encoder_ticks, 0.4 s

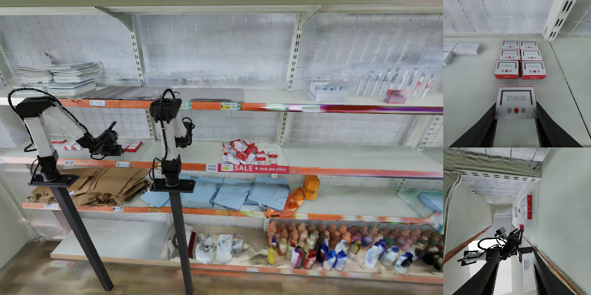R joints -6 90 22 32 -71 53, 287 -180 120, 36 91 -19, -2 -20 -98, 50. L joints -59 94 29 13 -44 -43, 263 102 45, 82 -1 -57, 0 -100 2, 52. Camera -758 -599 666, 87 6 -49, 7 -100 0
1981,3067,2301,2407,1238,2650,50,1380,3116,2374,2195,1546,1553,52

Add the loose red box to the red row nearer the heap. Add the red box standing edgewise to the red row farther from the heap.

1981,3070,2301,2407,1238,2650,50,1402,3154,2356,2254,1528,1575,12
